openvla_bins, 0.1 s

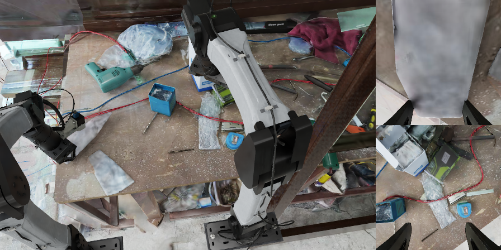R 78 -131 696, 20 15 97, 88 40 -25, 69. L -389 87 813, 3 44 90, 82 51 -28, 61. Camera 774, 0 -50 -87

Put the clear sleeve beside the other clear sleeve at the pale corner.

128 128 128 128 128 128 193 127 131 128 127 129 127 154
